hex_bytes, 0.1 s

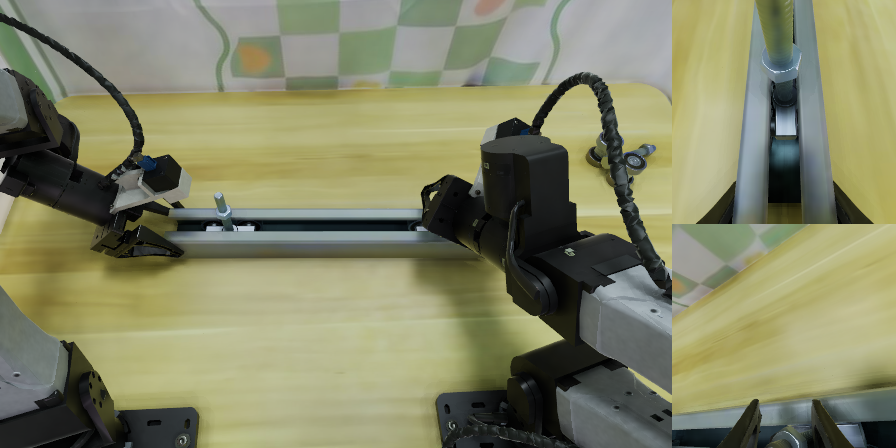R 140 479 350, -23 61 76, 88 47 -12, 38. L -199 528 329, 71 71 1, 2 0 -100, 55. Camera 554, 1 84 55, 100 -2 0

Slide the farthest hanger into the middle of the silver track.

7A977C81D80580581593F800800800800800800DB3
